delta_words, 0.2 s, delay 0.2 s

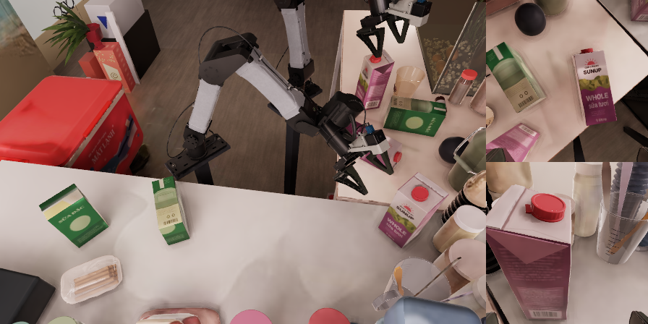R 272 629 446, 55 32 -77, -81 -2 -59, 92. L 347 461 754, 30 87 -39, -80 0 -61, 92. Camera 781, -6 77 64, 100 8 0

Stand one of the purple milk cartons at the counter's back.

R right 23 up 3 away 3 tipnear 4 cw 1 tipright 3
